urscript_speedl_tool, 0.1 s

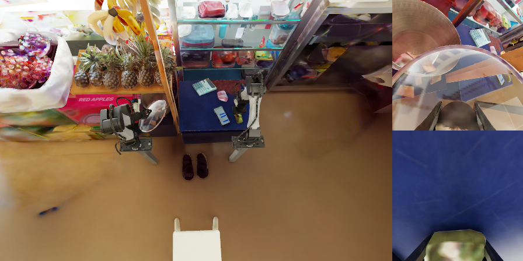R 338 1425 652, 0 100 -1, 99 0 17, 53. L -335 1215 572, 55 57 61, 79 -59 -16, 40. Camera 1498, 0 94 33, 100 0 0

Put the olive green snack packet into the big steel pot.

speedl(in_tool([0.001, -0.028, -0.123, 0.01, -0.03, 0.00]), a=5) # right
rq_move(122) # right
speedl(in_tool([0.000, 0.000, 0.000, 0.00, 0.00, 0.00]), a=5) # left
rq_move(255) # left
